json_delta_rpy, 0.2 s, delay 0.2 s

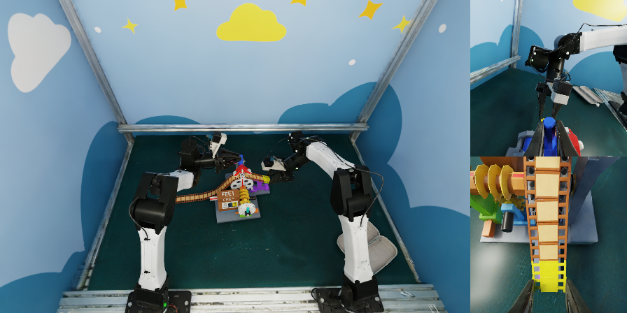R 435 -94 81, -8 65 -75, 99 14 2, 34. L 451 45 204, 11 -99 1, -96 -10 26, 13. Camera -112 78 906, 63 -3 -78, -2 -100 2

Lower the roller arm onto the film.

{"right": {"grip": 0.00}, "left": {"position": {"x": 0.5, "y": -0.3, "z": 0.4}, "rotation": {"roll": 0.0, "pitch": 0.1, "yaw": 0.0}, "grip": 0.00}}
